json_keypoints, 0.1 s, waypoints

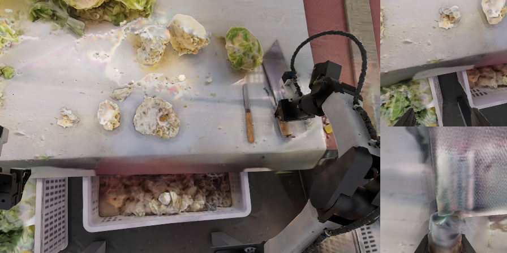R 417 -379 24, 10 3 -99, 11 -99 -2, 30. L 251 313 194, 39 -8 -92, -17 -99 1, 57. Camera 201 39 771, 23 -16 -96, -5 -99 15
{"right": {"points": [405.4, -383.3, 143.4, 414.2, -354.2, 24.7, 419.9, -404.1, 23.5]}, "left": {"points": [204.1, 322.2, 303.7, 244.4, 274.8, 194.1, 257.5, 350.9, 193.2]}}

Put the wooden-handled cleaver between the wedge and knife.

{"right": {"points": [405.4, -382.8, 154.1, 418.6, -369.7, 35.1, 421.0, -389.6, 34.8]}, "left": {"points": [203.6, 321.8, 303.6, 244.2, 274.8, 193.8, 257.7, 350.9, 193.5]}}
